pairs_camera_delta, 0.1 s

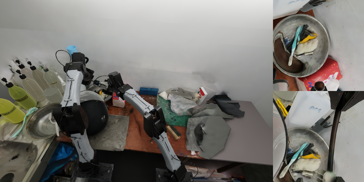R -236 -32 848, -74 -9 66, 23 -97 12, 39. L -313 -77 814, -8 13 99, 39 -91 15, 8. Camera 837, 3 -68 -73

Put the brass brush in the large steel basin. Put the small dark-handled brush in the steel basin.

R: position x=+16 y=-5 z=+4 rotation rx=-0.7 ry=+3.0 rz=+2.9 grip=+1 | L: position x=+2 y=-1 z=-5 rotation rx=+0.2 ry=+0.6 rz=+0.0 grip=-8
